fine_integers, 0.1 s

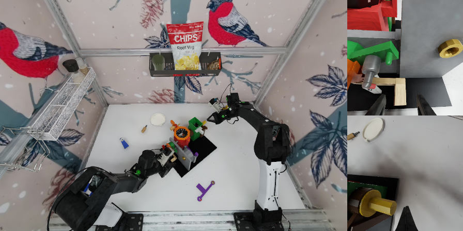R 516 -161 90, 27 66 -71, 67 -65 -36, 0. L 266 77 49, 49 -72 -50, -81 -59 6, 42. Camera -51 62 798, 65 0 -76, -1 -100 -1
51629,-16127,9004,-23315,-7937,-6684,0,26570,7707,4858,21168,-10322,11813,4187

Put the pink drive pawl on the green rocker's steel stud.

51628,-16121,9013,-23306,-7937,-6670,0,25372,9192,5792,21192,-10297,11766,4246
